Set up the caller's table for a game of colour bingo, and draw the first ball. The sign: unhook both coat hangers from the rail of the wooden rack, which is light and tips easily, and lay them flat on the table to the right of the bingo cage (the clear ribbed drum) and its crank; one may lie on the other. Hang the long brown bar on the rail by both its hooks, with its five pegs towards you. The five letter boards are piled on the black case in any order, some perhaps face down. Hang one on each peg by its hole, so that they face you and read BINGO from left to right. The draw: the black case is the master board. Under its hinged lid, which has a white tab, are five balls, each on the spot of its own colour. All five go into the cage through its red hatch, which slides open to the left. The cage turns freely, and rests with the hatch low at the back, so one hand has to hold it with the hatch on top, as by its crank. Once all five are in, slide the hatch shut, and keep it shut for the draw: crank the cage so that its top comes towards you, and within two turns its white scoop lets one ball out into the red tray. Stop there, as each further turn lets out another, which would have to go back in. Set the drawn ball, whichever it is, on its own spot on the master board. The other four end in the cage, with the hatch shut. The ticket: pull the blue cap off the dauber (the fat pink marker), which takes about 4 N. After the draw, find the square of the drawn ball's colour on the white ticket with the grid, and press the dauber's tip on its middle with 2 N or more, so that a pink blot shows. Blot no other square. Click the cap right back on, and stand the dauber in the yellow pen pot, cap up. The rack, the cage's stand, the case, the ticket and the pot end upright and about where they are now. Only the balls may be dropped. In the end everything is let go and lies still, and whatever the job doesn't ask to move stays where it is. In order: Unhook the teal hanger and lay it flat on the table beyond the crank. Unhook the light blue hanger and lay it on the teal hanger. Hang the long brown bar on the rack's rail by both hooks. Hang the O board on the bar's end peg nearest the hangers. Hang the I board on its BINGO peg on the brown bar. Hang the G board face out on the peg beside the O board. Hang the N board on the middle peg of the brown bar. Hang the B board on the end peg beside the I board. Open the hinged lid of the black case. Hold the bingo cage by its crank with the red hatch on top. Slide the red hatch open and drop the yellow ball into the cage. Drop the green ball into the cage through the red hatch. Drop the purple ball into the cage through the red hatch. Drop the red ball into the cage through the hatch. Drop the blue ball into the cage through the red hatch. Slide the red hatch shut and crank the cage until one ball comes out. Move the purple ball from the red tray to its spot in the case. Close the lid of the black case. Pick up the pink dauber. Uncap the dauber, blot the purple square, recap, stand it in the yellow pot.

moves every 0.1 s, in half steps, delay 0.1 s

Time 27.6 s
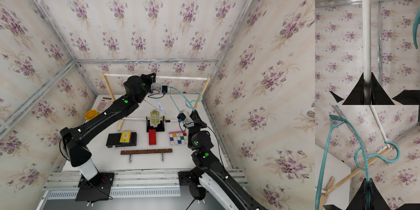C550 R554616338522485596553419475007 L495582380542490590501599511011

L449460526508486500490
L449460529508484500490
L452462526508484500490
L452462523508484500490
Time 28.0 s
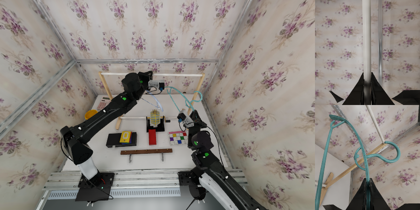C550 R554616338522485596553419475007 L490582385538490592500599511011

L451462525508482500490
L449462526508482500490
L445462528508480500490
L444462526508480500490
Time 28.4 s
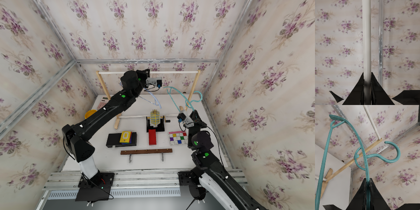C550 R554616338522485596553419475007 L486582390534490594500599511011

L444462526508480500490
L447462526508480500490
L447462526508480500490
L447462526508480500490
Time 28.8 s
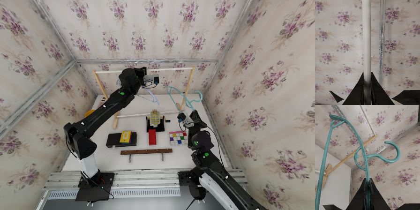C550 R554616338522484596554419475007 L480582396527490596499599511011

L456462513508484500490
L458462512508484500490
L461462509508486500490
L462462510508486500490
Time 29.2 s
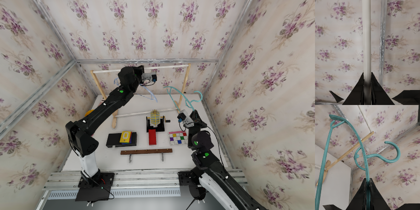C550 R554616338522484596554419475007 L476582400523490597499599511011

L465462505510486501490
L466462503508486500490
L467462502508488500490
L468462505508488500490
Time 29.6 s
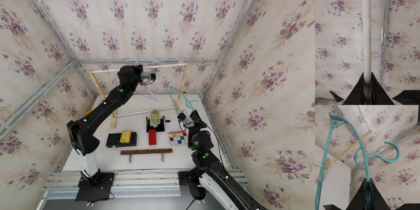C550 R554616338522484596554419475007 L473582403520490597498599511011

L465462505508488500490
L465462505508486500490
L469462500508488500490
L476462496508490500490
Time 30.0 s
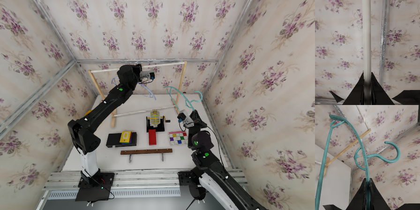C550 R554616338522484596554419475007 L471582405517490598498599511011

L479462493507492501490
L480462492508492500490
L480462492508492500490
L480462489510492501490
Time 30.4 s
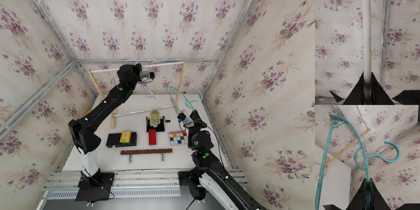C550 R554616338522484596554419475007 L471582405517490598498599511011

L481464490508492500490
L484464490508494500490
L489466489508496500490
L493470490507500498490
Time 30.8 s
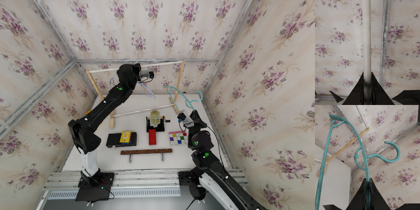C550 R554616338522484596554419475007 L469581405514490599496599511011

L498474490506502497490
L501476490506504497490
L501476490507504496490
L501478490506504494490
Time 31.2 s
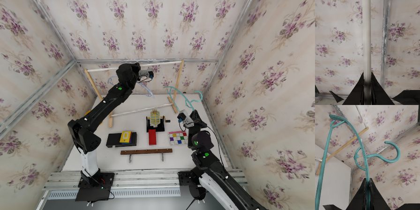C550 R554616338522484596554419475007 L468580405512489599494599512011

L500480492506502494490
L500480492506502494490
L500480492506502494490
L500480492504502496490
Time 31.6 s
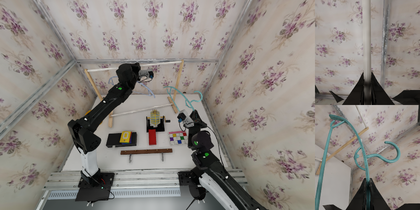C550 R554616338522484596554419475007 L468580405512489599494599512011

L500482492504502496490
L500482492504502496490
L498484493
L500490494
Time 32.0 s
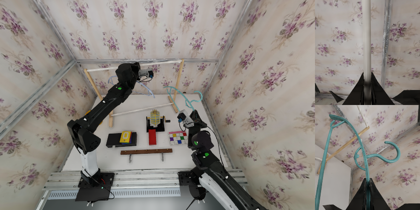C550 R554616338522484596554419475007 L468579405513488598495599513011

hold
L503506503
L504512504
L504512504
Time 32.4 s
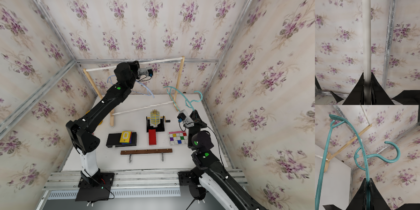C550 R554616338522484596554419475007 L468576404513485598497599515011

L504514504
L504512504
L504512504
L504512504
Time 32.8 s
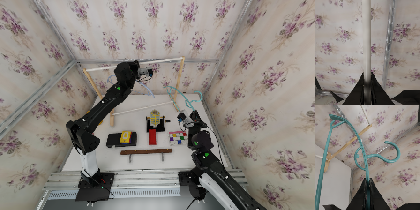C550 R554616338522484596554419475007 L468576404513485598497599515011

L501512504
L501512504
L501512504
L504512504
L503512503
L500518503
L497526503
L497528503497498503490
L496518499
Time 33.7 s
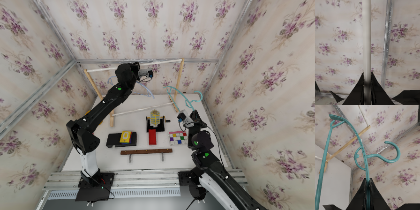C550 R554616338522484596554419475007 L468578404513487598497599514011

L493502493
L494504492
L494504492
L493506493
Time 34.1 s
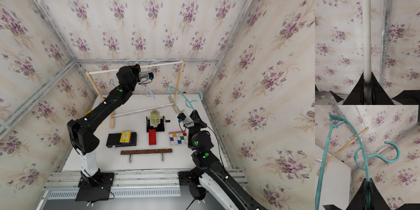C550 R554616338522484596554419475007 L468582405513487598497599513011

L493506493
L494504494
L496504496
L496504496
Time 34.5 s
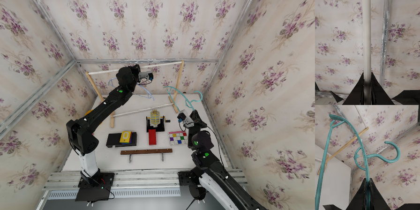C550 R554616338522484596554419475007 L468582404513486598497599514011

L496504496
L496504499
L496504499
L497504500
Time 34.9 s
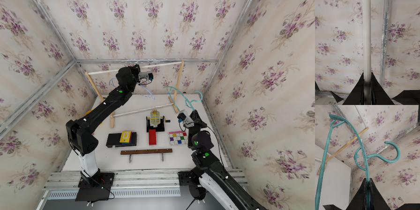C550 R554616338522484596554419475007 L468582404513486598497599514011

L497504500
L499504499
L500504500
L500504500
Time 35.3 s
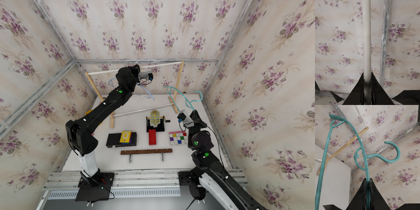C550 R554616338522484596554419475007 L468582404513486598497599514011

hold
L501504501
hold
hold
L500504503
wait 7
L500502500499500501540
L500502500499500501540
L501504501499500501529
L503510503
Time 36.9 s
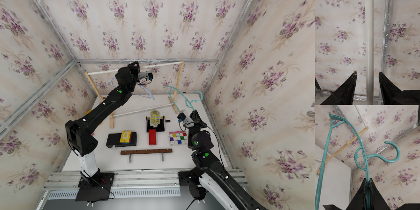C550 R554616338522484596554419475007 L467581403513485598497599516050

L501516504
L503516506
R514526508494500509493 L501518493
R528552514488502519493 L498520479
R537580522483500526493 L497522466
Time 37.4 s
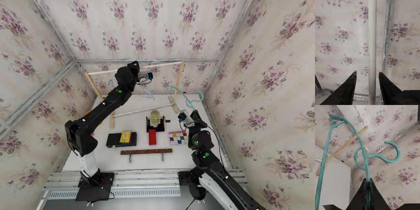C550 R556616338524485596555421474007 L467581403513485598497599516050

R517576517482496519493 L495516473
R512594522479492519493 L498510473
R513602524475490520493 L502516472
R524616527473492524493 L504526465
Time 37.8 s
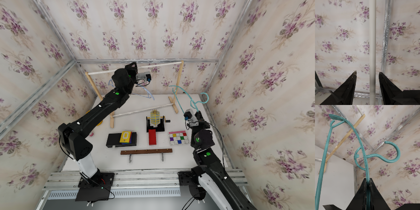C550 R561621340528490595563427474007 L465580399512485598496599516050

R513598521476492519493 L504522476
R506602523475490520493 L499520458
R512606522475490523493 L496522438
R524616524474494527493 L493530418
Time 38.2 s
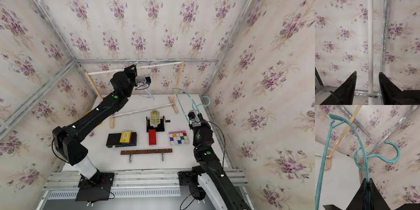C550 R567631342529499596571433477007 L465581394513485598496599515050

R514596517478494520493 L498514439
R509590517481490523493 L488514449498496493500
R513588518482490527493 L481526456494494489500
R524594518482494530493 L480548452487492487500
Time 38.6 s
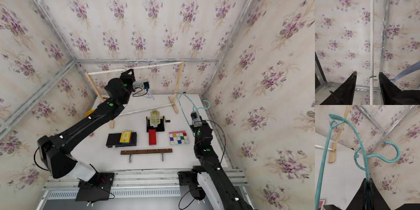C550 R572645346529514595579440484007 L462582381512485598497599516050

R524600521479494533493 L474550452484492479500
R520602522478492534493 L468550455481490473500
R516586518482492533493 L466554467480490472500
R517580520482492536493 L463564469474488469507
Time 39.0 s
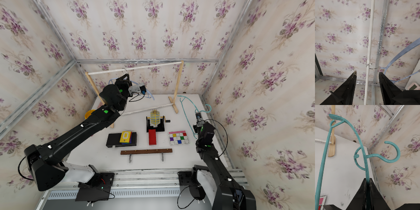C550 R580659349529529591587451488007 L457584373508487599507599513050

R519576524482490538493 L460574469471488466507
R513556524486490531493 L470572476473490474500
R512548528485490533493 L464574471471488469500
R512544531482490536493 L459578468468488464500
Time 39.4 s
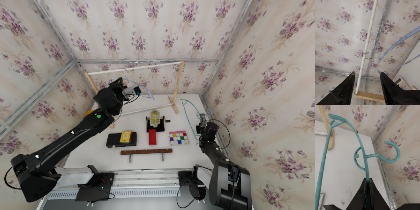C550 R586671351525543587593464490007 L451587368502493600521597507056

R520548534474490541493 L451588461465486458506
R520558525465492544493 L446590458464484457506
R507568515462490544493 L443592458463482455506
R499580510462488544493 L443596458460482455500
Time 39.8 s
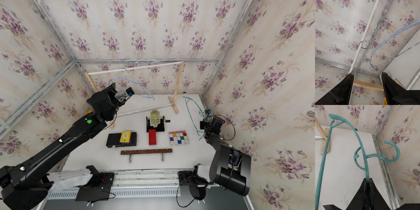C550 R593673359517553583598480492007 L442592360496504600544590498062

R490602499464488540493 L439600460460482455500
R486614492468490536493 L436600457460482455500
R479620485476490527493 L443600458460484458506
R477616486485492519493 L453596462463488461506
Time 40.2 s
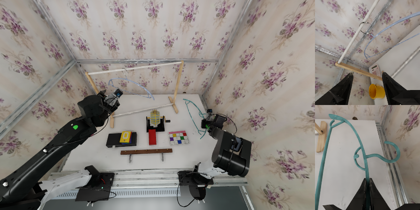C550 R596683361508564577600494495007 L432597353491516598562578493064

R479594490493492510493 L467588471466490469500
R479564488497492509493 L464592468463490467500
R480536489499492507493 L458592462461490462500
R481520490500494506493 L450592454461488457505
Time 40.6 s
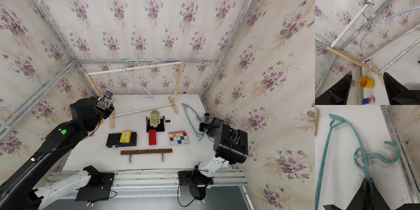C550 R595696361503568573600499496007 L423604347489530595578561490069

R480522486497494506493 L450592448460490455505
R479526482493494507493 L455596448458490454506
R477530481492494509493 L458598451457492453500
R479528482492494509493 L467598454458494454505
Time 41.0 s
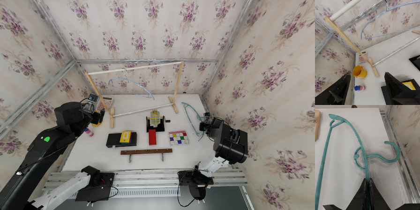C550 R595696361503566575600499497007 L412610339490541590591540492076

R484524485492496506493 L474592458460498458500
R489516489494498503493 L485582463464500462500
R494508494 L501570476470504474500
R496506496 L507564479473506476500
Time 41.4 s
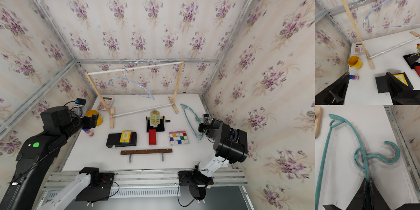C550 R593698360500568573600502498007 L404617333492552585597522495079

L504558482476504479500
L494558483476500479500
L497554483477502481500
L498552484479502482500
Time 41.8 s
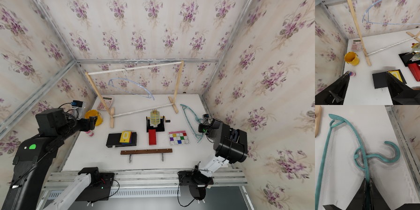C550 R593699359500569573600502498007 L402619330496556583599514495079

L501550484480502483500
L501550484479502485500
L500548486480502486500
L501544490481504488500
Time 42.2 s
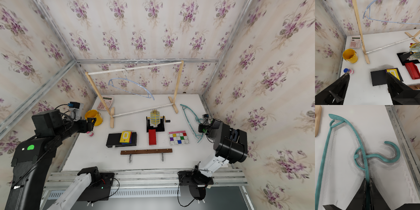C550 R593699359500569573600502498007 L401622328499559581600507496079

L506540494484504490500
L510538496484506493500
L508538497486506495500
L507538498484504496500
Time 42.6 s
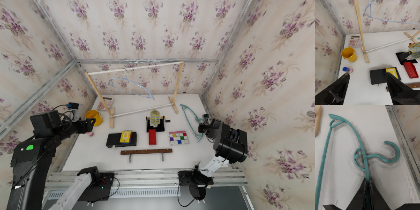C550 R593699359500569573600502498007 L400622328500560580600504496079

L506536497486504497500
L504532499487502496500
L504524499491502497500
L503512500
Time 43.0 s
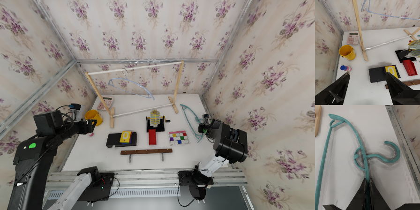C550 R593699359500569573600502498007 L401626327502564577600503495079

hold
hold
hold
R503500500500500500526
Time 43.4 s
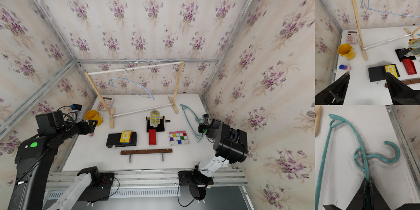C550 R593699359500569573600502498007 L401627327503565576600502494079

R503500500500500500526
R500500500500500500520
hold
hold
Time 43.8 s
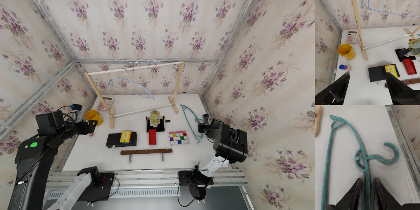C550 R593699359500569573600502498031 L401627327503565576600502494079

hold
R501476490
R501450479
R500414472
R501382473
R486372480506496497500
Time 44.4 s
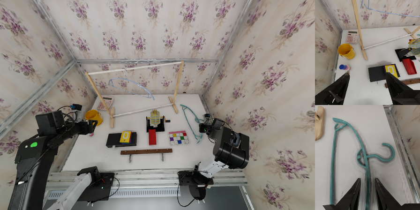C550 R593692356501569572600501498031 L401627327503565576600502494079

R473374488508492494500
R443394492513486487500
R421410495518482481500
R409426501522482474500
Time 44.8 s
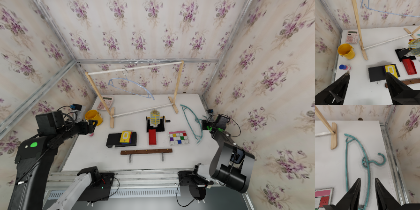C550 R589674355502565576600496501031 L401627327503565576600502494079

R415442498524484473500
R438452501524490476500
R444444509528492474505
R442434514534492471505
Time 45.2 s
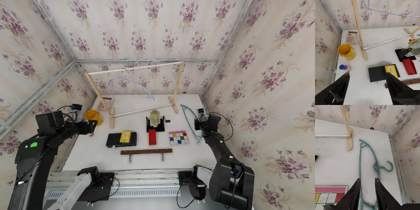C550 R575669354499559580598486511031 L401627327503565576600502494079

R445432513534492474500
R445428513536492474500
R445426513538492473500
R446430512536492474500
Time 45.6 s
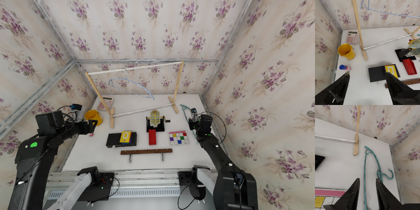C550 R564663356499550587594471518036 L401627327503564576600502494079

R444426512536492474500
R444422512539492474500
R446424509538494475500
R444424509539492477500
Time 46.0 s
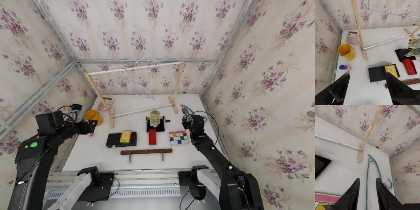C550 R552658357496540592587457523036 L401627327503564576600502494079

R441420509541492475500
R446422509538494478500
R442424508538492478505
R441428509536492477505
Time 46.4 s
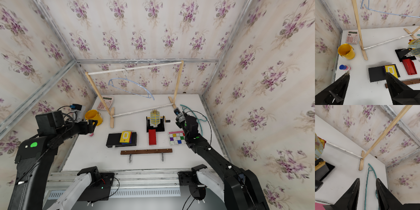C550 R541651358492528596579443523037 L401627327503564576600502494079

R444428509536492480500
R439422511538492481500
R437412511541492481500
R438410509539492482500
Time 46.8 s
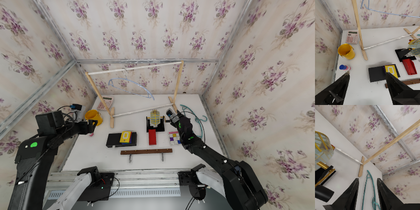C550 R531648359487520597568431523040 L401627327503564576600502494079

R434400511541490484500
R431396511544490484500
R435402509541490487500
R432404507539490485505
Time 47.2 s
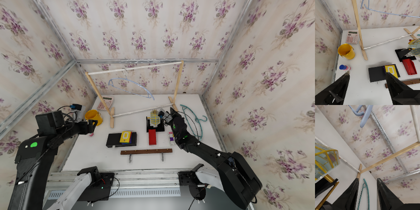C550 R519642361480510598557420519040 L401627327503564576600502494079

R431404505541488484505
R436406505538490487500
R432406504539488485500
R428406502539486485500
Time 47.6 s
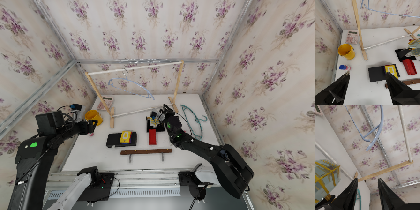C550 R508635362473500596545412513044 L401627327503564576600502494079

R431410502538486487500
R428410500538486487500
R424410498538484484500
R426416495535484487500
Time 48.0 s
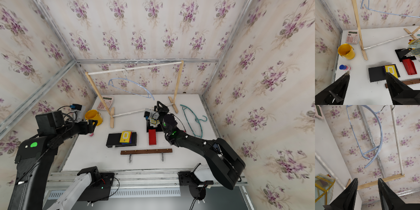C550 R497628364466492594534406504044 L401627327503564576600502494079

R428418502532484487500
R438424507530486490500
R441428509527486493500
R456440502521490498500
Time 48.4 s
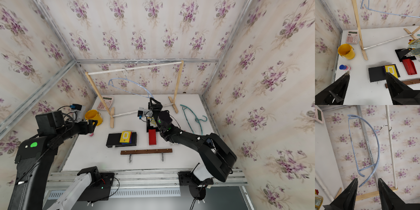C550 R487622366459486590524403496044 L401627327503564576600502494079

R465446505516492501500
R472450509513494504500
R476450513511494505500
R480458514509494506500
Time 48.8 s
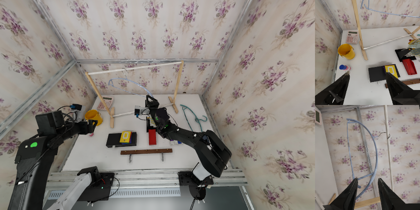C550 R482618368456483588522403492044 L401627327503564576600502494079

R485464513507496504500
R485466513507496504500
R487468513507498504500
R489468514506498506500
